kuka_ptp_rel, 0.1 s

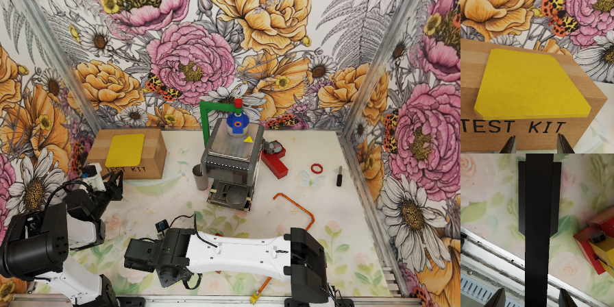R joints 83 110 100 -70 11 53, 83 90 154, 22 12 -97, 47 -88 -1, 44. L joints 19 95 20 67 26 -8, 389 357 145, 98 -14 -11, -12 -97 20, 35. Camera -124 -52 883, 64 1 -77, 1 -100 -1

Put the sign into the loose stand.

L: PTP_REL {A1 0.03, A2 -0.19, A3 0.08, A4 -0.46, A5 0.10, A6 -10.99}
L: GRIP(35.0)
